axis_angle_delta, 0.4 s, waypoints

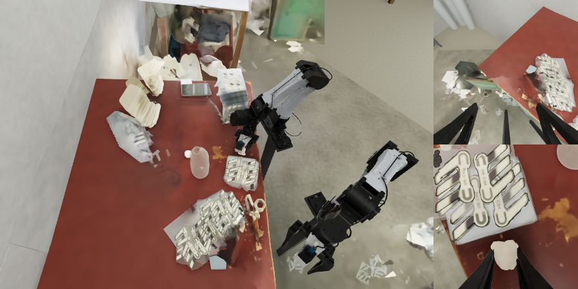R 210 -178 23, 34 34 -88, 68 -73 -2, 34. L 279 333 278, 65 24 -72, 34 -94 -1, 94. Camera 535 353 1079, -18 -49 -85, -94 35 0

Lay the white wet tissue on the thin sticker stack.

right position: -0.6 -0.2 4.3; rotation: -0.06 -0.97 -0.22 0.4; gripper: 2.9
left gripper: 9.4
